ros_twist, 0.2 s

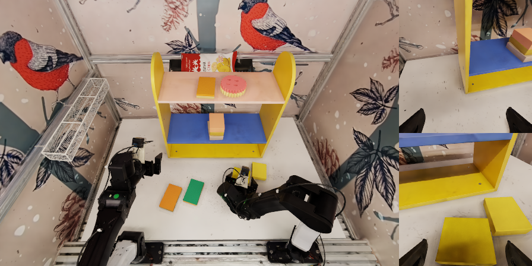R 298 -137 65, 89 -28 -37, -30 -95 0, 93. L 306 261 257, 91 -19 -37, -20 -98 0, 93. Camera -122 57 898, 64 0 -77, 0 -100 -1

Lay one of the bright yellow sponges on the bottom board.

right_twist: {linear: {x: 0.015, y: 0.011, z: -0.007}, angular: {x: 0.11, y: -0.06, z: -0.01}}
right_gripper: {position: 0.094}
left_twist: {linear: {x: 0.000, y: 0.000, z: 0.000}, angular: {x: 0.00, y: 0.00, z: 0.00}}
left_gripper: {position: 0.094}
